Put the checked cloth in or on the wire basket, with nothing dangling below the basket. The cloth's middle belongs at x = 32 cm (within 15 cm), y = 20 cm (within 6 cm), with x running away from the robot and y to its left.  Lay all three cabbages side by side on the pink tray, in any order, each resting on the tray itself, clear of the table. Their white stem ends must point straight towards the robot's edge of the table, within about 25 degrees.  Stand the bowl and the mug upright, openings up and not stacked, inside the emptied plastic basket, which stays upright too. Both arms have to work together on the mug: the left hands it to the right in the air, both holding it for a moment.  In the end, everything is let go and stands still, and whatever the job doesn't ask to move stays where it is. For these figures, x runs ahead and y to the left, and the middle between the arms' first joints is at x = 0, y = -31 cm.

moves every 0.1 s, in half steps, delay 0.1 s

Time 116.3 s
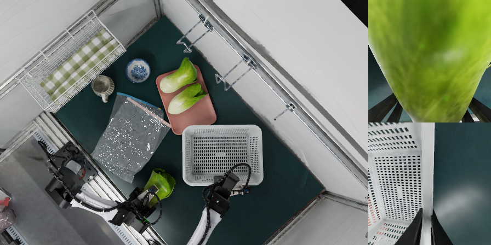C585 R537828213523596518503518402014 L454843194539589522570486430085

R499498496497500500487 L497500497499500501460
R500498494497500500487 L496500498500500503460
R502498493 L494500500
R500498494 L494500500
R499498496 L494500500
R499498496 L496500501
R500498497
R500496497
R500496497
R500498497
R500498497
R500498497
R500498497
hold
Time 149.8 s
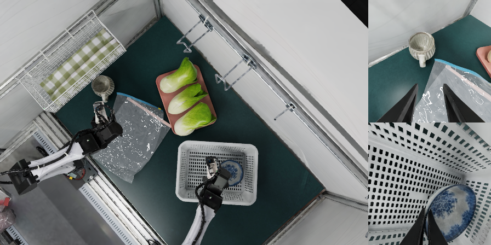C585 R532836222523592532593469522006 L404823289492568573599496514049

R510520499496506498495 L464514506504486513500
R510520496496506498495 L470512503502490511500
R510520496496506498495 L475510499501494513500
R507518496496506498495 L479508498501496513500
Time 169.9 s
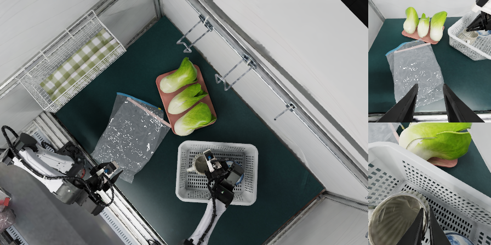C585 R522832239475577559588492547017 L425803230556566551566501425048

R496496501
R499476496
R499456493
R499424482503498503500
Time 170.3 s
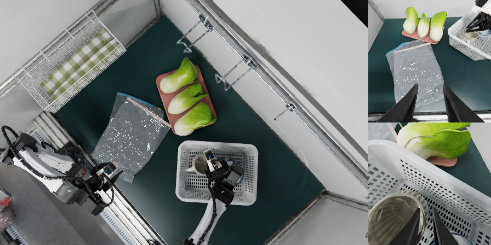C585 R523831239476578558588492547024 L425803230556566551566501425048

R495402472504496502500
R489384439506496503500
R486364412507494502500
R481380427508494500500
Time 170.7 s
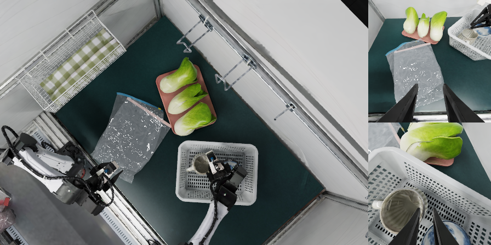C585 R525824235477579557589493546024 L425803230556566551566501425048

R472406430507492504500
R462444437503492509500
R460462437500492511500
R462460442501492510500
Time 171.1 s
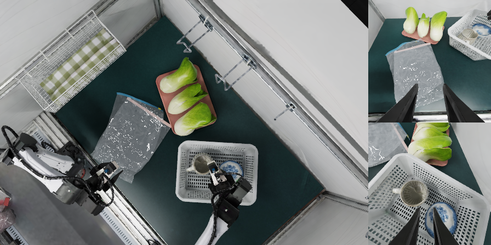C585 R525812226479579558589490545024 L425803230556566551566501425048

R469450452507494507500
R470450462508492506500
R467456468508492506500
R468460469508492506500
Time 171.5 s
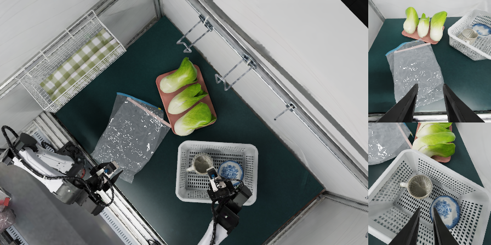C585 R525810221479580556589492545024 L425803230556566551566501425048

R468462469507494507500
R470460471507494507500
R470458471508494506500
R471460472508494506500
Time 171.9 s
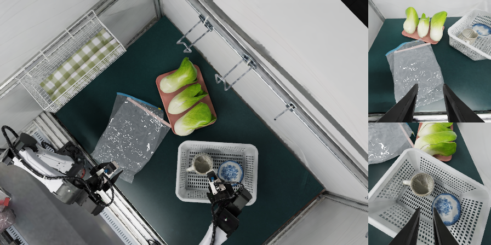C585 R524809218479581555589492545024 L425803230556566551566501425048

R471464478508494506500
R472466482510494507500
R471470486510494507500
R471470486510494507500
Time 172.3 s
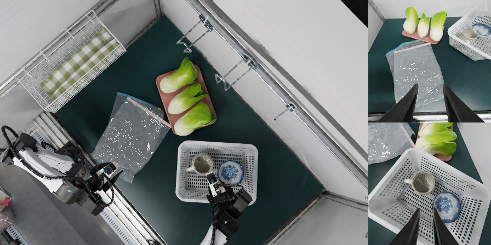C585 R524808216479581555589492545024 L425803230556566551566501425048

R472468488510494507500
R473466489511494506500
R478468491510494505500
R485480495506496503500
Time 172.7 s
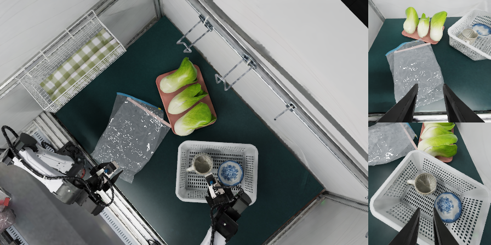C585 R522805215477579557588492546024 L425803230556566551566501425048

R490496498
R497506500
R500508500
R501506501
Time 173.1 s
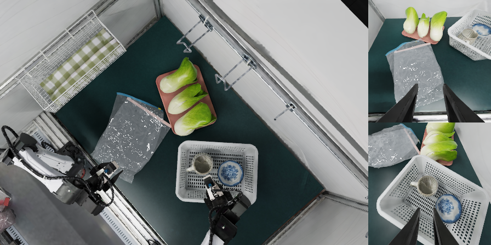C585 R520803215475577558588492547024 L425803230556566551566501425048

R501506501
R501506501
R501504501
R501504501
R501504501
R503504500
R503504500
R503504500
R501504501
R503504500
R503504500
R503504500
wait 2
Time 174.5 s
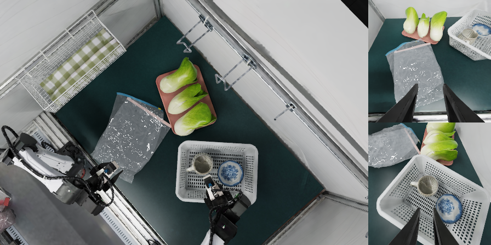C585 R520803215475577558588493547025 L425803230556566551566501425048

hold
hold
hold
hold
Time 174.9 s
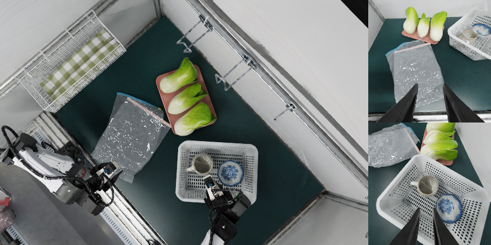C585 R521803215475578558588493547025 L425803230556566551566501425048

done
